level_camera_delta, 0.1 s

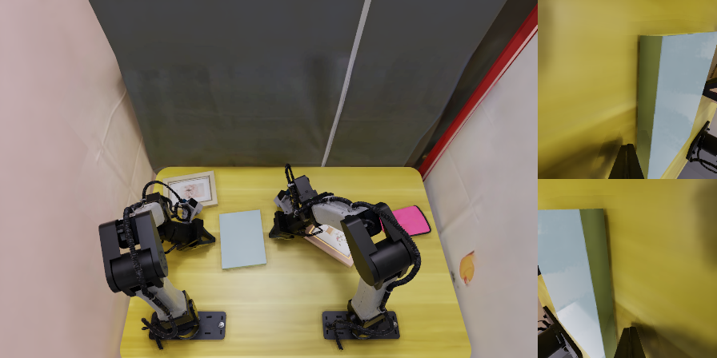R 10 952 361, -63 77 -8, 77 64 8, 0. L -174 949 344, 70 71 8, 71 -70 9, 0. Camera 966, 0 86 51, 100 0 0

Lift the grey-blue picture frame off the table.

R486501499500499503500 L513502499499500499500
